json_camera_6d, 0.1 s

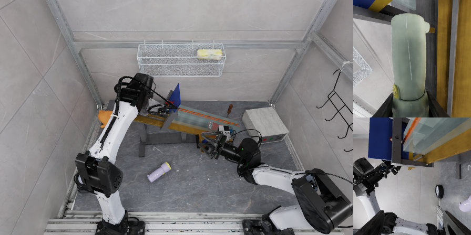R 109 96 771, -90 -36 25, -4 63 78, 80. L -149 -63 822, -11 -2 99, -29 96 -1, 44. Camera 896, 0 -63 -77
{"right": {"position": [0.109, 0.096, 0.771], "rotation": [0.433, -0.692, 0.578, -0.035, 0.628, 0.778], "gripper": 0.080}, "left": {"position": [-0.149, -0.063, 0.822], "rotation": [0.951, 0.289, 0.115, -0.289, 0.957, -0.013], "gripper": 0.044}}

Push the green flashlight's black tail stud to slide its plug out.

{"right": {"position": [0.109, 0.096, 0.771], "rotation": [0.433, -0.692, 0.578, -0.035, 0.628, 0.778], "gripper": 0.081}, "left": {"position": [-0.150, -0.062, 0.827], "rotation": [0.950, 0.287, 0.121, -0.286, 0.958, -0.030], "gripper": 0.000}}
